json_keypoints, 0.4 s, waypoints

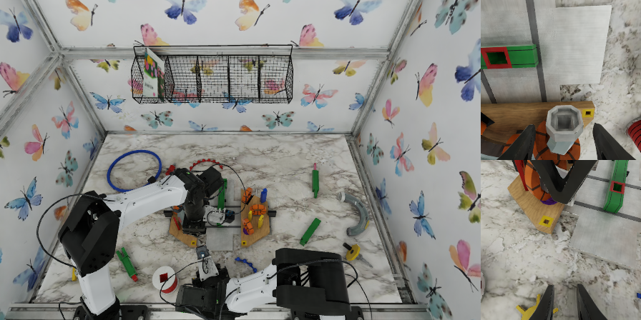R 139 40 35, 73 25 -63, 34 -94 2, 26. L 253 74 80, -1 0 -100, -100 4 1, 60. Camera -122 -60 883, 63 0 -78, 0 -100 0
{"right": {"points": [50.6, 9.8, 110.8, 130.9, 61.7, 34.8, 146.4, 18.8, 35.6]}, "left": {"points": [253.5, 74.0, 200.0, 213.1, 76.0, 80.2, 292.7, 72.7, 79.8]}}

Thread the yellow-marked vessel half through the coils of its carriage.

{"right": {"points": [60.6, 12.3, 119.0, 136.0, 77.5, 41.5, 160.7, 2.7, 42.5]}, "left": {"points": [267.7, 121.4, 250.6, 231.9, 107.6, 130.0, 311.1, 121.2, 131.8]}}
